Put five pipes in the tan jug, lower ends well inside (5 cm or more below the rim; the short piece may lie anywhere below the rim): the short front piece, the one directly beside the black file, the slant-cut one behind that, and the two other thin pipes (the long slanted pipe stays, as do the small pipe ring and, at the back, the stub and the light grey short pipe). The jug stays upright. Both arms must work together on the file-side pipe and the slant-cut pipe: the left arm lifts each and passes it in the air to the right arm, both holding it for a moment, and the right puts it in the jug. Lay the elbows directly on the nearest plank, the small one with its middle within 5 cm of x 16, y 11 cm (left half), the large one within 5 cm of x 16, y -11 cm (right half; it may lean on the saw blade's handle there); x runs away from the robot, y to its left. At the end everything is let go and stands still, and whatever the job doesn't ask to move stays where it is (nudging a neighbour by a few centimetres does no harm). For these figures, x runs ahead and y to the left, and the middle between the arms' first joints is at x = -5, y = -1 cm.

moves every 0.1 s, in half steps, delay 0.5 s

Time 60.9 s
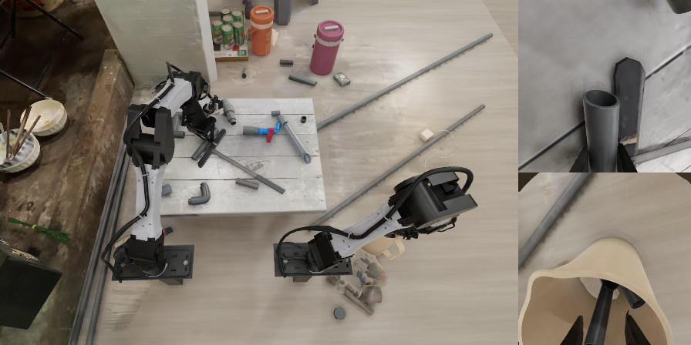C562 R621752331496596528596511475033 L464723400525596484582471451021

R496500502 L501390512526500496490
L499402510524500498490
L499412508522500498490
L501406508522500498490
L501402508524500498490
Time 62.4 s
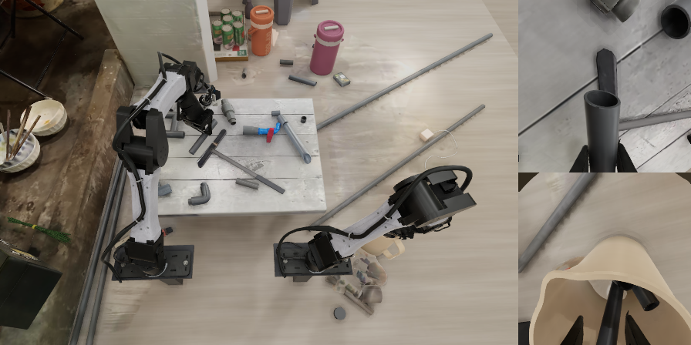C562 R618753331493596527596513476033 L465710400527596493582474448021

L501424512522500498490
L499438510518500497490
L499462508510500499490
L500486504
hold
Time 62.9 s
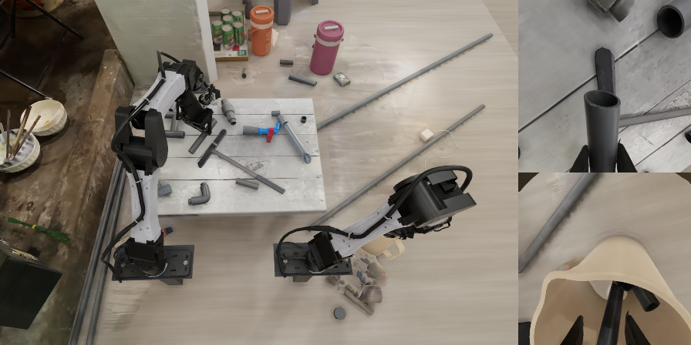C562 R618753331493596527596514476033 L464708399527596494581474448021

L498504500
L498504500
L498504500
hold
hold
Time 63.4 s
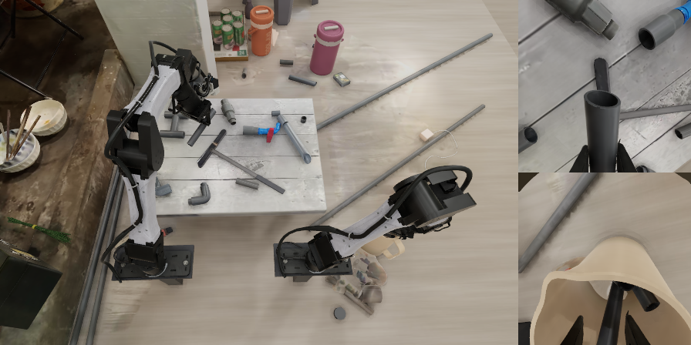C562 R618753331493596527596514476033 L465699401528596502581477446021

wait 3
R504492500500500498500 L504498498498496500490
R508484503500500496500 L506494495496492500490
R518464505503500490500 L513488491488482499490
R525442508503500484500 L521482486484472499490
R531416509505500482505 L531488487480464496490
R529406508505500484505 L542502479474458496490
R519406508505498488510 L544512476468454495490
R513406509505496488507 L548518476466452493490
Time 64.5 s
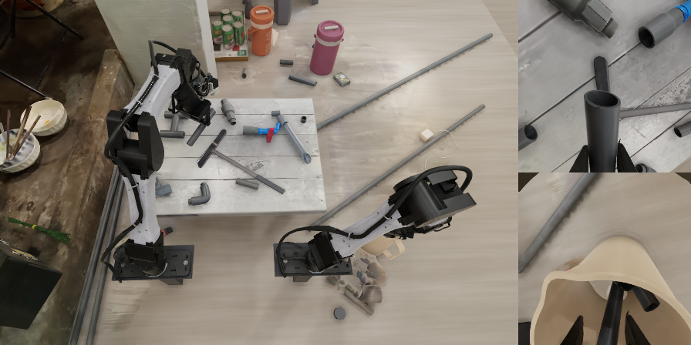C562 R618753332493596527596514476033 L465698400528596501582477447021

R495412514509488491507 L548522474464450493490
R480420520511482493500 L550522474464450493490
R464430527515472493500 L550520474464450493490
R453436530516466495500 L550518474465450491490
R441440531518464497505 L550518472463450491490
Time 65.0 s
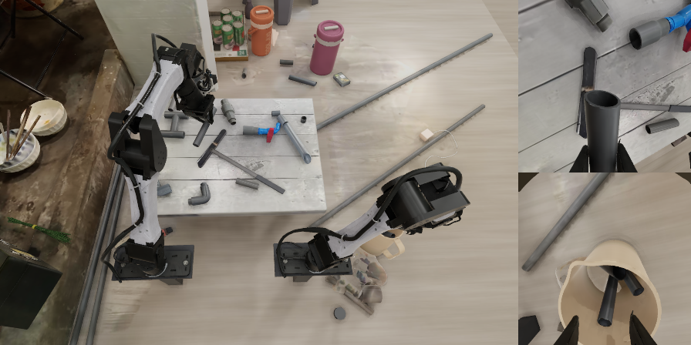C562 R620739332497596529597510477043 L468693397528596497591473467021

R431446528518462499505 L551518470462448493490
R425448528518462499505 L553520468462450493490
R424450526518462499500 L551522466460450493490
R424452526518462501500 L549524462458450493490
R424452526518462501500 L547524460456450494490
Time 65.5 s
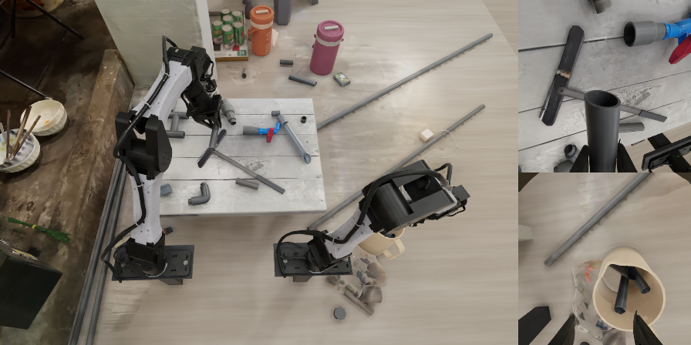C562 R611725337492594534599512491050 L475693392533594490594467502021

R424452526518462501505 L547522460458450495490
R424452526520464502505 L549518462460450495490
R424452524520464502505 L547514460460448493490
R422454524520464504500 L547506460462448493490
R422454524520464504500 L546498458462450493490
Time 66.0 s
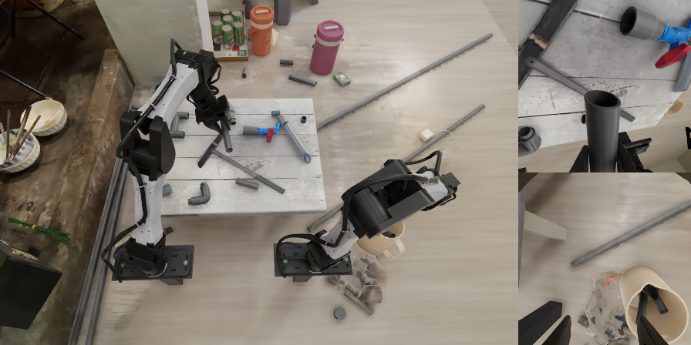C562 R597715342480590540598515515054 L483693387540590483588468534021

R424452524520464504500 L548490458462450493490
R426450526520464504500 L548490458465450491490
R427446528522464502500 L546492458463450491490
R431442530522466500500 L544494455460450493490
R433438531524466500500 L544496455460450493490
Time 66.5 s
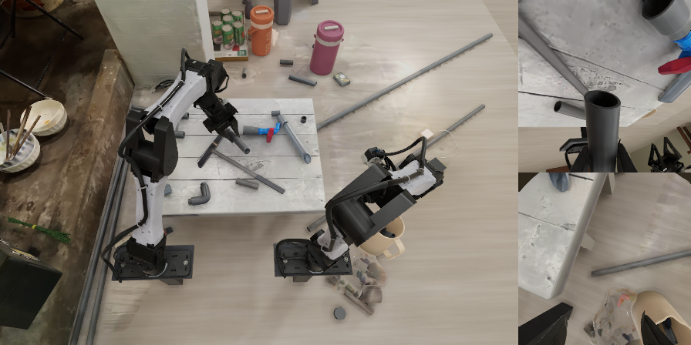C562 R581706347467585542591516538061 L490697382546586479574476563021

R433438531524468502500 L542498457462454493490
R433440531524468502500 L538496457462456495490
R433440531524468504500 L529496462468464495490
R431438528524468504500 L523496466472472496490
R429438528524468504500 L514496471480482496490
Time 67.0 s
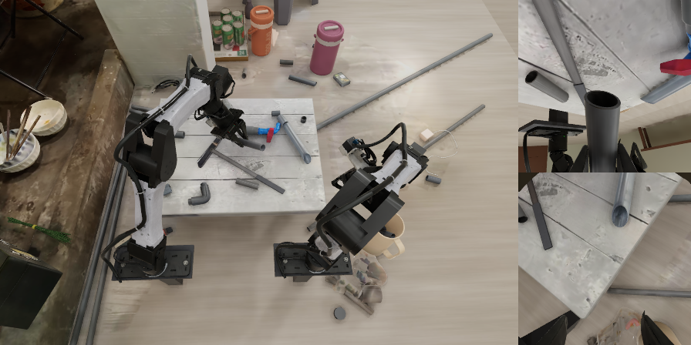C562 R565697352453579539578517560061 L498697377555581480552485584021

R430438526524468504500 L510498475484490497490
R430436526522468506500 L508498479488494497490
R430438524522470506500 L510498479490496495490
R430440526519470508500 L508498479492498495490
R430444524517470507500 L508498479492498495490
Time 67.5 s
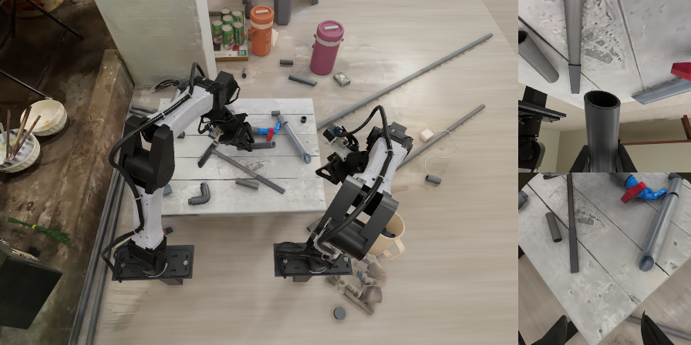C562 R552689356443574535564513576061 L502697374560578481535496594021

R432458524513476509500 L507498483494498496490
R436476521509480509500 L507496491
R442500521505490506500 L502498494
R448512524506496504500
R465516511
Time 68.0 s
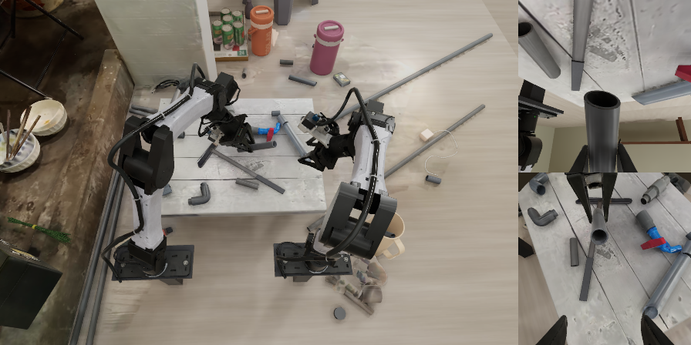C562 R537678361434569530544504590061 L502697372560577481532499595021

R470526500490504505500
R474526502494504503500
R474528500494504502500
R482524499494504502500
R486520499494504500485
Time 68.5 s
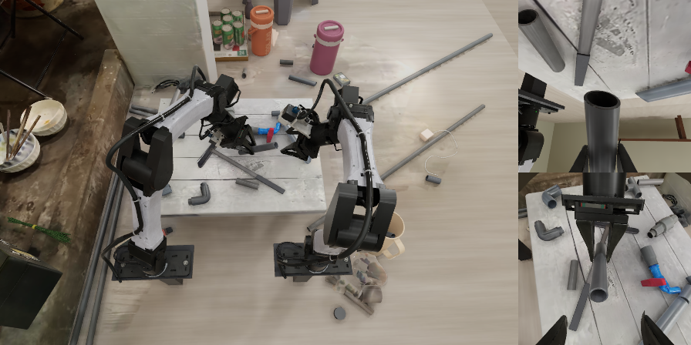C562 R523677367428564526532497595061 L503697371562576479531500595021

R490518499496504500485
R490520499496504498492
R490520499
R492518499
R494518500
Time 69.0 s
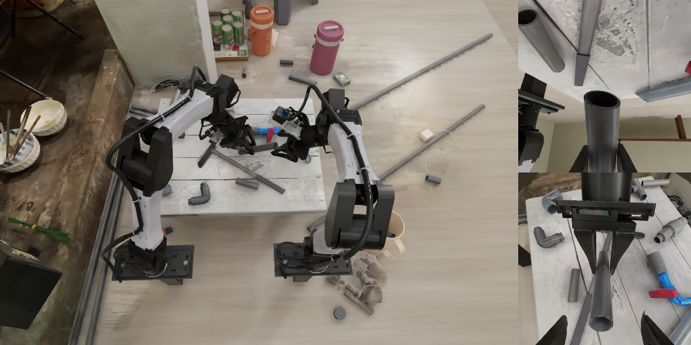C562 R518680368427563525532499595054 L503697371562576480531500595021

R496518500
R498516498
R502514496
R504512496
R504510498
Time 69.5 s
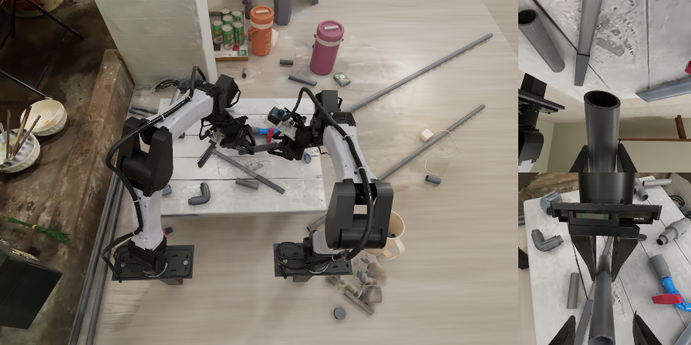C562 R515682369427563525532500595047 L503697371562576480531500595021

R504510498
R504510498
R502508498
hold
hold
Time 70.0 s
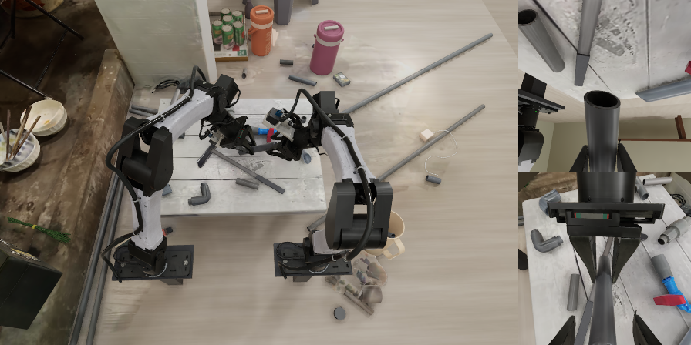C562 R515683369427564525533501594047 L503697371562576480531500595021

hold
hold
hold
R500496498502500500462
R500496498502500500462
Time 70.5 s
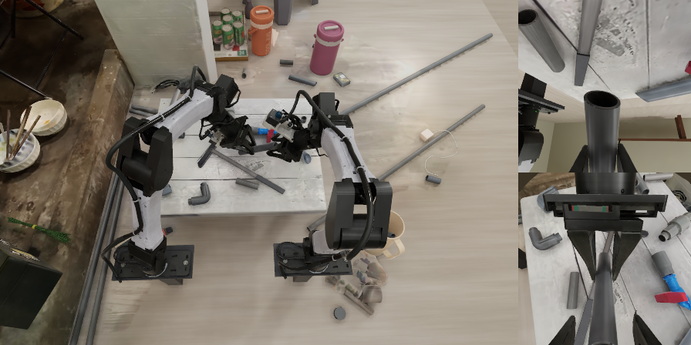C562 R515685369428565525534501594047 L503697371562576480531500595021

R500496500502500500482
R500498500502500500489
R500498500500500500489
R500498500500500500489
hold
hold
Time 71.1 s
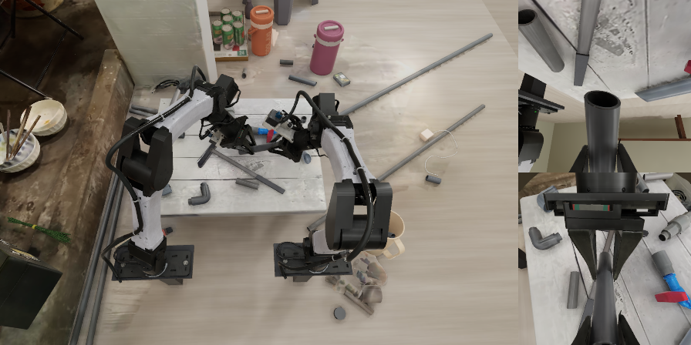C562 R515684368428565525534501594021 L503696371562576480531500595021

hold
hold
L500502500500500502534
L500502500500500502534
L500502500500500502520
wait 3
R502496500 L496494504
R504494500 L492488505
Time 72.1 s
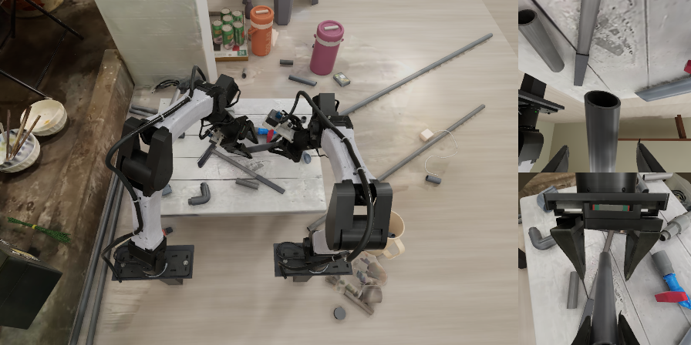C562 R515684368428565525534501594021 L503696371562576480531500595053

R514486497 L479472510
R522478498 L468456519
R534464499506500500490 L456452524514506499500
R546456500508500501490 L442456527520508500500
R558454499508506501490 L430470516530514504500
R564458499508512499490 L425482510536518507500
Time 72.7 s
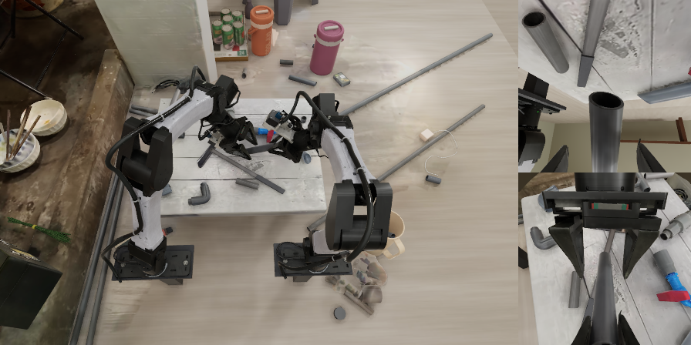C562 R515685367428565524534503594021 L502696369561576478531503595053

R572470498502522496490 L418496497537522513500
R576480498497530494490 L411514489535524517500
R583488497491536493490 L407524486535526519505
R585494495487540493490 L406524490537526519505
R587496493483544493490 L408522490536526521500
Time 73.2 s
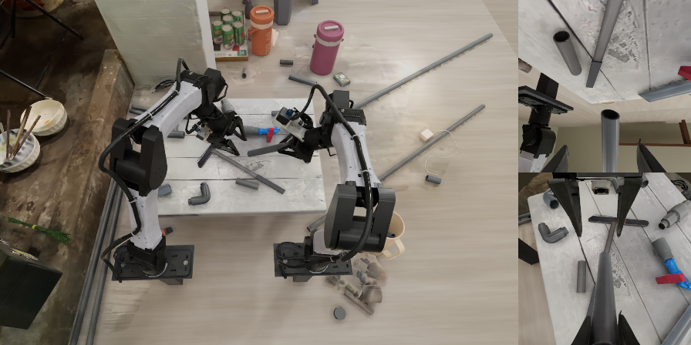C562 R525679364430567525539506592021 L491690371558580481535497594053

R587498491481546492490 L408522490534526521500
R587498487481546492490 L406522490534526521500
R588498483480546494490 L406524490534528523500
R586498479478548494490 L407524488534528523500
R584498477478548494490 L407522486534528523500
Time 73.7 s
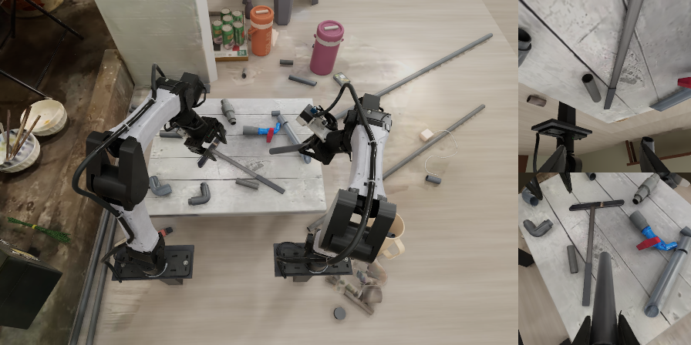C562 R540677362440572535559511580021 L475693366547588491548483586057

R583500471478548496490 L407522486532528523500
R583500467478548498490 L407522486532528523500
R583500463478548498490 L409522486532528525500
R582502461478546498490 L409524482530530525500
R578512456478544500490 L409522482530530525500
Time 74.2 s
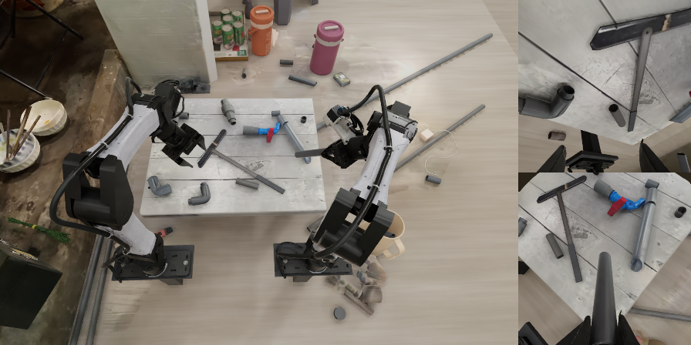C562 R556677358453579540580519556021 L458696363537593505561472574057

R574522456478544502490 L409522482530530525500
R570538454478542504490 L413524483526530524500
R564548453477540506490 L419524481524530522500
R556562448477536508490 L435534485515528517500
R553572446477536510490 L449540488507526513500
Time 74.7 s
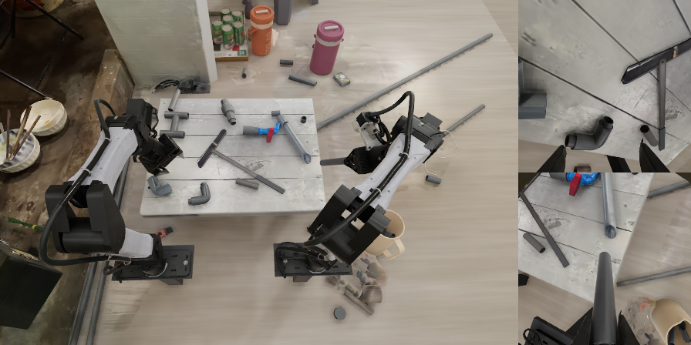C562 R569676351466584541593523529021 L442699360528594520573466560057

R551574444479536510490 L470546494498520504500
R549572444479534510490 L486554495488516497500
R547570442479534510490 L498550496486510495500
R545570440479534510490 L500540498489506493500
R543570437481534512490 L500524500494504496500
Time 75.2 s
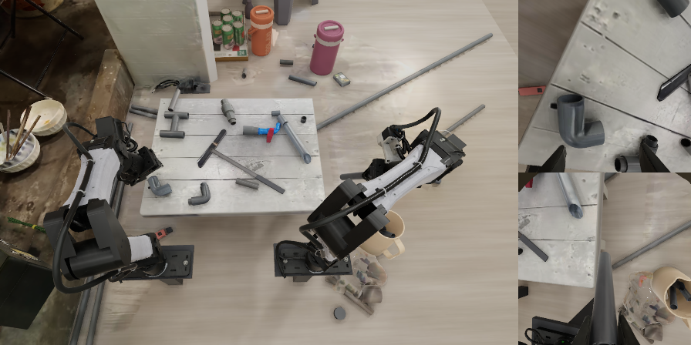C562 R582682342476589539597526501021 L426703357519593532583467545057

R541572437481534512490 L500518500496504496500
R535568439483532513490 L500514502
R529562444483528513490 L500514502
R522552452485524513490 L500514502
R517546459487520511490 L500514500
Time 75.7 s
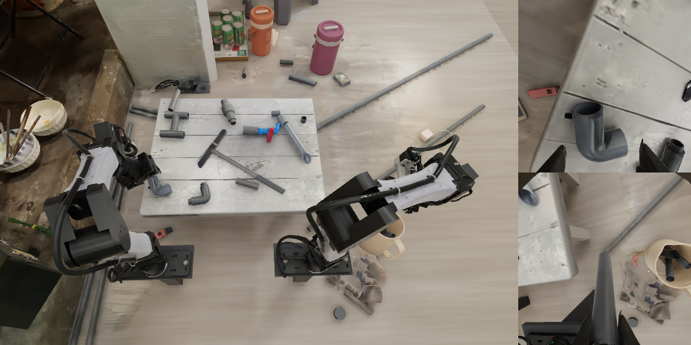C562 R592693332481592535593528477021 L423710356520594526586470541057

R513542465489516511490 L500510498
R509538469491514509490 L500506498
R506534472493512509490
R504532474493512509490
R502530478493510509490
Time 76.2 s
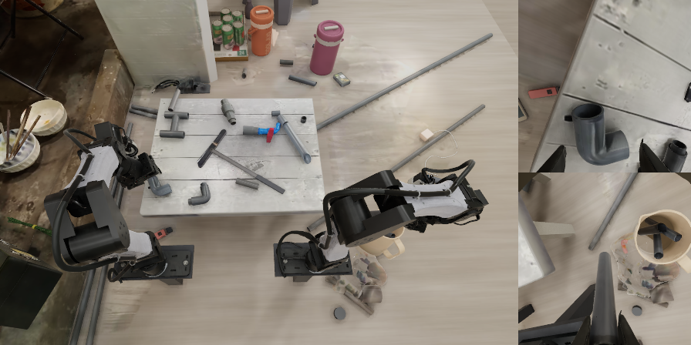C562 R600703322484594530586529457021 L423711356521595525587470540057

R502530478493510509490
R502530478495510508490
R502530478495510508490
R497526482495508508490
R495522486495506508490
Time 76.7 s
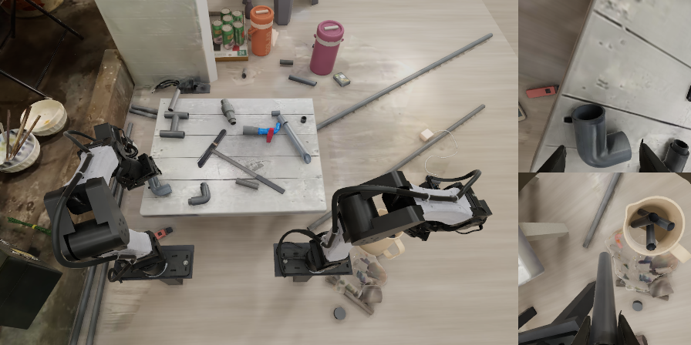C562 R602706319484594528583529452021 L423712356522594525586469540057

R495520488495506508490
R495520488497506508490
R495520488497504508490
R495520488497504508490
R495516492498502506490
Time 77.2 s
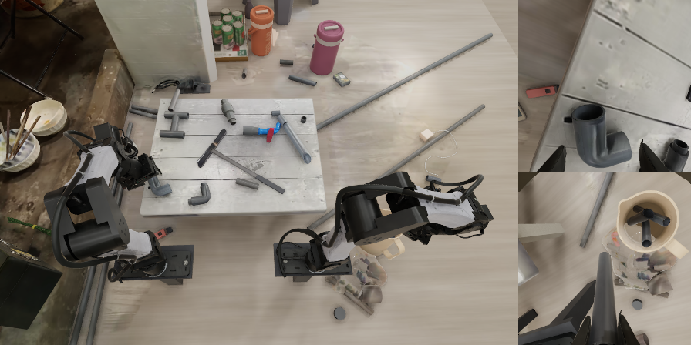C562 R604707318484595528581528449021 L423712356522594525586469540057

R497510494
R498504498
hold
hold
hold
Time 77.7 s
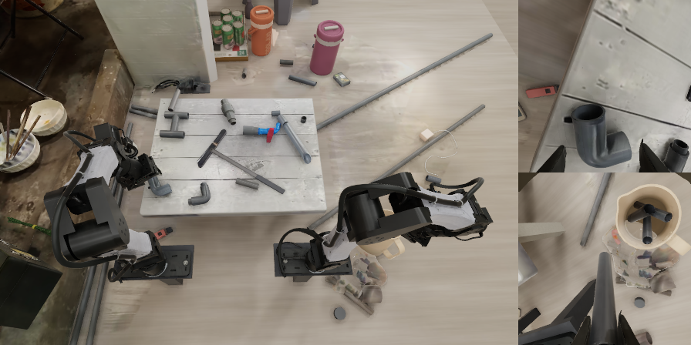C562 R603709316482595527580530447021 L423712356522594525586469540057

R506502504 L500506500498500500500
R513502509498500502490 L500512502496500498500
R529504518494500503490 L498524500490500497500
R546500530490498501490 L498532500486502495500
R565498543486496499490 L498536500486502495500
R570500550486496499490 L498534504488502497500
R570506550484496501490 L500526506492502497500
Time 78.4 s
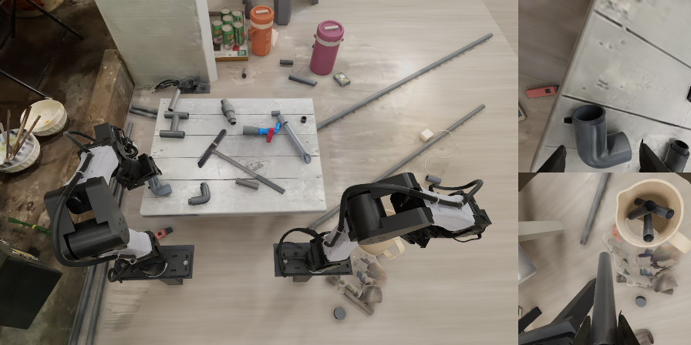C562 R603710316481595526579531447021 L423712356522594524586469540057

R566510548482498503490 L500522504492502497500
R560518547480496502490 L498514506
R555526545480496502490 L500514506
R537536537480496502490 L500514504496502500492
R526544530482496503490 L500514502496502500492
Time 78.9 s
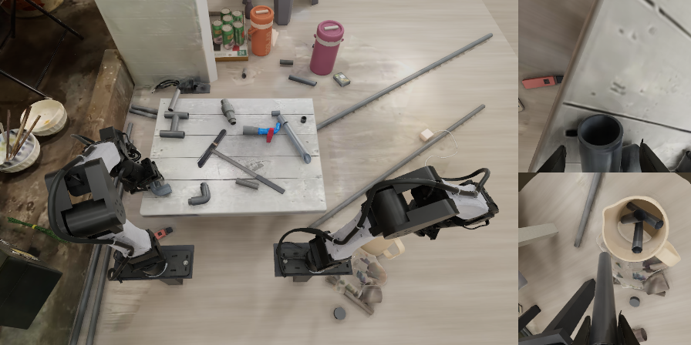C562 R614714322477596518578529445021 L423722354527596513585471544058

R510552519486498501490 L500512502496502500484
R505558514492498497490 L502512500496502500488
R497562508494498498490 L502510498496502500477
R480568500496498502490 L502508498496502500482
R474572500496496504490 L502506496496502500489
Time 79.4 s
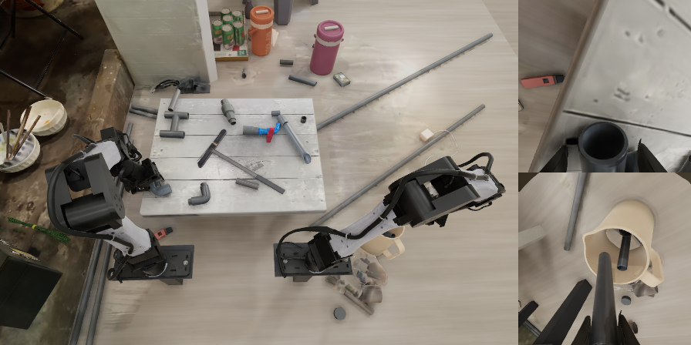C562 R623721329472596507578527444021 L423722355527596513585470544052

R472570500496496504490 L502506498496502500489
R476568502498496504490 L502506496496502500489
R476566502 L502506498
R478558502 L502500498498502500490
R480550502 L502494500502502502490
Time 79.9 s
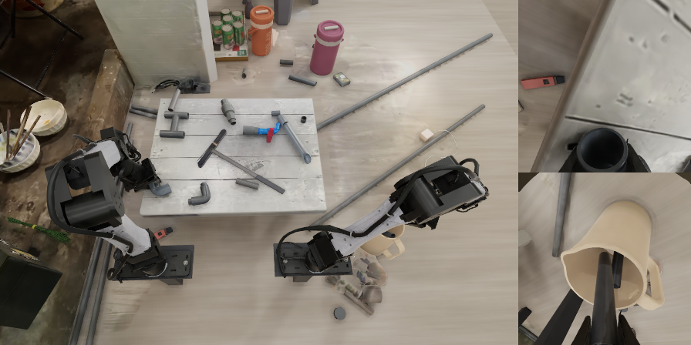C562 R623735330473596503578524443021 L423723356527595513585470544033

R484534505 L500476502508502505490
R488524505 L500456504515502507490
R489512507498496500514 L499434508523502510490
R493506507498496500507 L497424510527502510490
R493502507 L499432508525502510490
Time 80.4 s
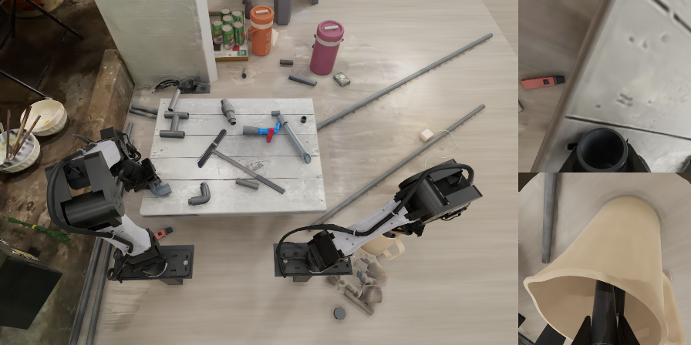C562 R620750328472596503578524442021 L423723356527595513585470544033

R495502508 L500444506521502508490
R495502508 L500452504517502507490
R495502508 L502460502515502507490
R495502508 L502464502514502505490
R498502504 L502466500512502505490
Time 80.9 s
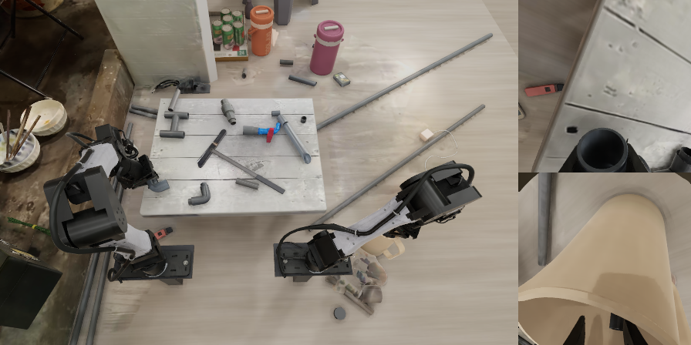C562 R619753328472596503578524442028 L422714357523594524586469541033

L502472500510502505490
L502472500510502505490
L502468502512502505490
L502468500512502505490
L502474500508502505490
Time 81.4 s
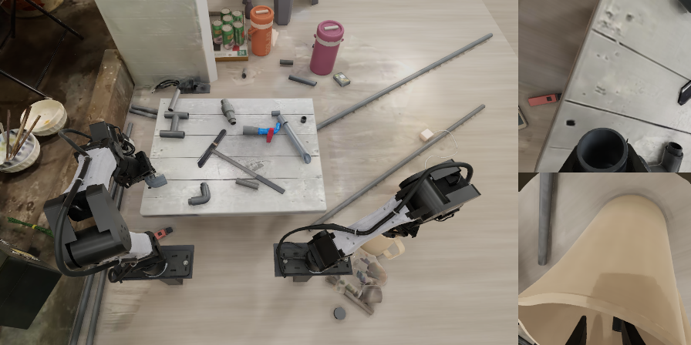C562 R618753329472596502579524444028 L422708358520593531587468538033

L502480500506502502490
L502484500
L502484500506502502490
L502484500506502502490
L502486500
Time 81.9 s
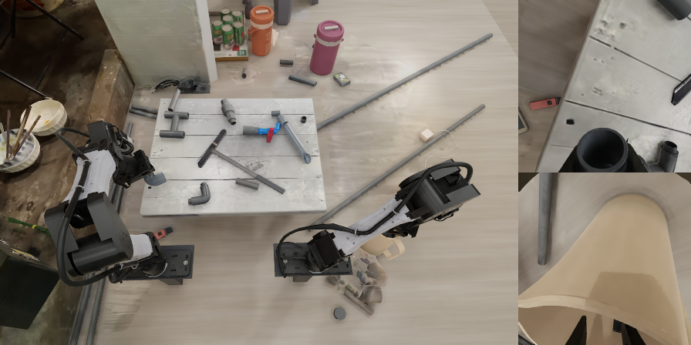C562 R618753329472596501579524444028 L422705358519592535587468537033

L502490502
L502494502
L500496502
L500496502
L500496502
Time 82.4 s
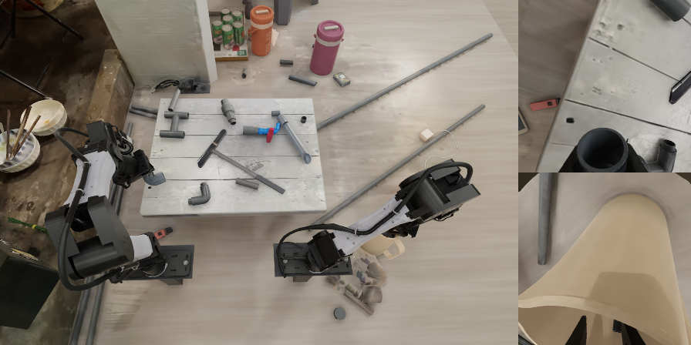C562 R618753329472596501579524444028 L422704358518591536588468536033

L500496502
L500496502
hold
L500496504
L500498504
L500498504
R504490502 L500496504
R508482505502500496500 L500498504
R517462507505500490500 L500498504
R523440510505500486500
R525414510507500485505
R527394512507500485505
R517394511507498487510
R509398513509494487508
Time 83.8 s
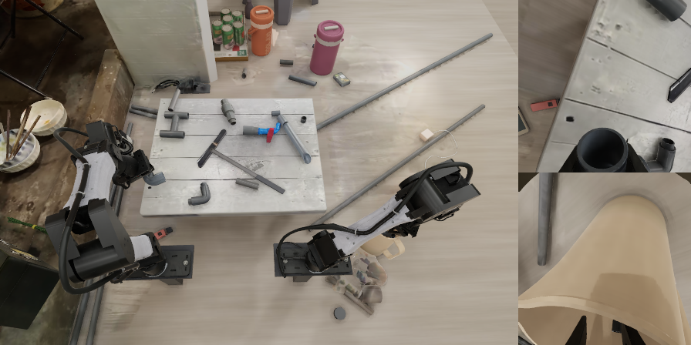C562 R618753329472596501579524444028 L422704358518591536588468536033

R483410515515488489505
R466420519519480492500
R438430521524472496500
R418442521528466500500
R410448521530464500500
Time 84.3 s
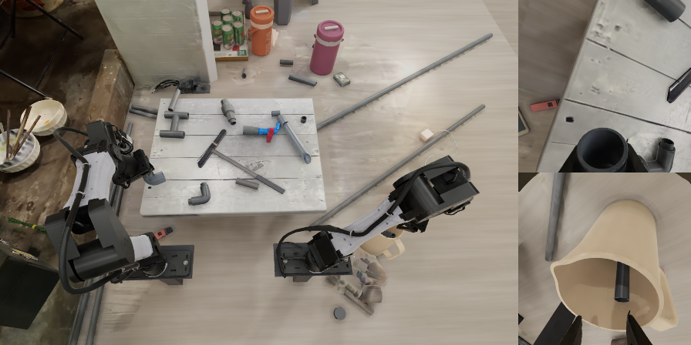C562 R620740330476597503580521444037 L422703358518591537588468535033

R412446523532462499500
R412446525532462499500
R411448527532462499500
R408450524532462501500
R408450523534462501500
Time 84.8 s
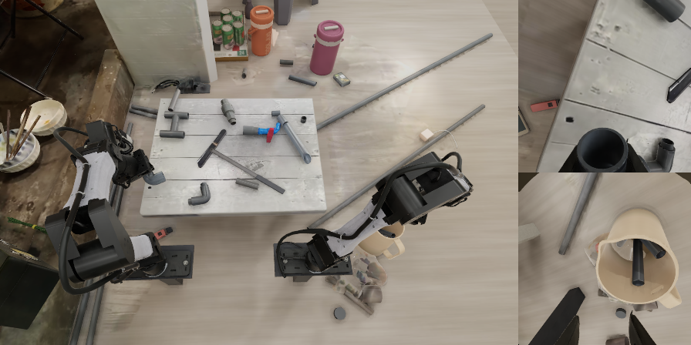C562 R612727333480597510587522456040 L422703358518591537588468535033

R408450523534462501505
R408450523534462501505
R406452522534462501500
R406454522534464501500
R404458522534462501500
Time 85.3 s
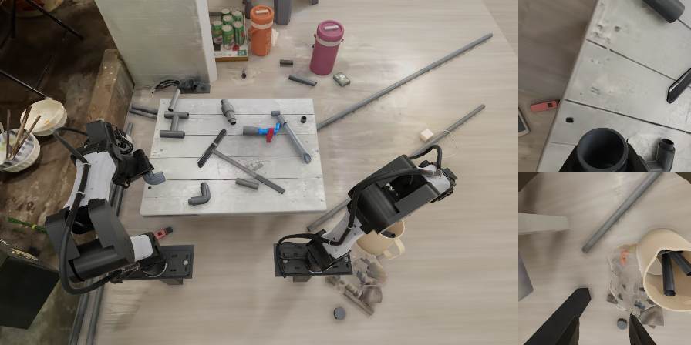C562 R597718337478595522595526481040 L422703358518591537588468535033

R402462522534462503500
R400470520534462505500
R398476518534462505500
R396482518534462505500
R396486518534462505500
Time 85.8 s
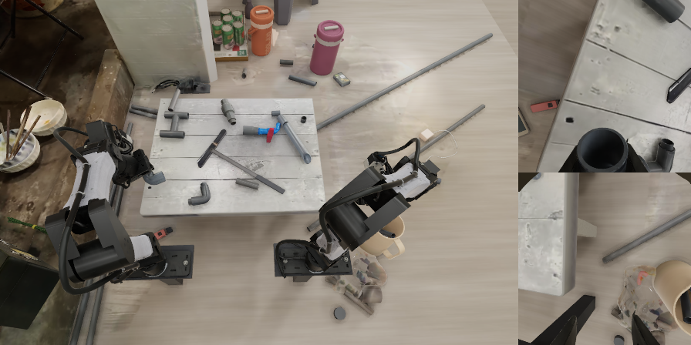C562 R581709341473591533596525508045 L422703358518591537588468535033

R398490520534464503500
R398492518534464505500
R427494508521478508500
R429496506519480510500
R421498510523476508500
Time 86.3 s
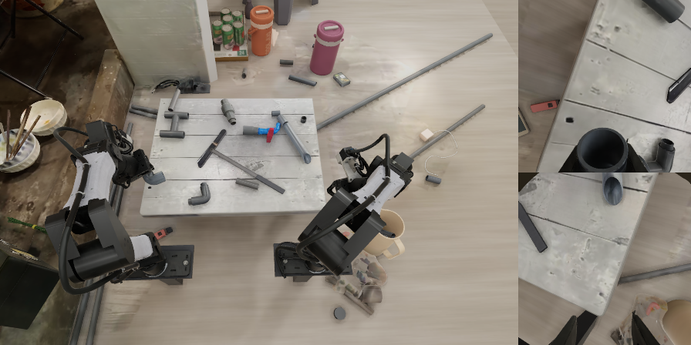C562 R563705345464584541591521536045 L422703358518591537588468535033

R434498503517482509500
R430498500515480509500
R421500504519476508500
R436500499513482509500
R434502495511482509500
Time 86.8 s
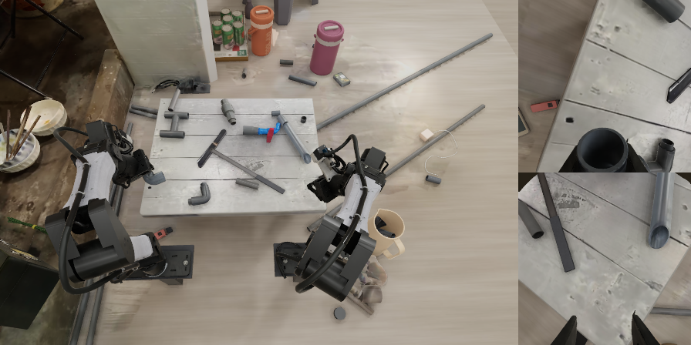C562 R546704350456576548579508561045 L422703358518591537588468535033

R426502502515476507500
R411504503520470506500
R412508501518472505500
R414512499516472503500
R418516499514474501500
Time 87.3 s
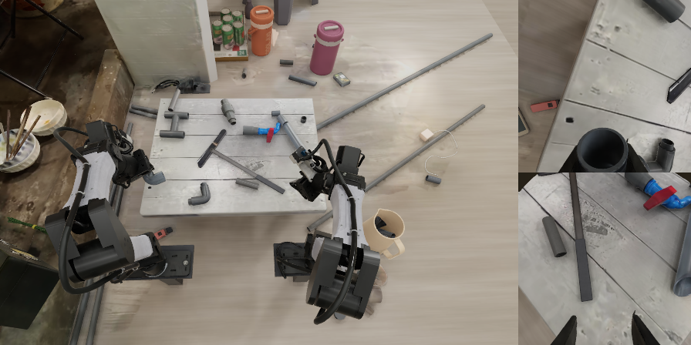C562 R535704353448570549569500572045 L422703358518591537588468535033

R422522500514474499500
R432524498512476499500
R456524492506484498500
R471532492500490496500
R476534494500490496500
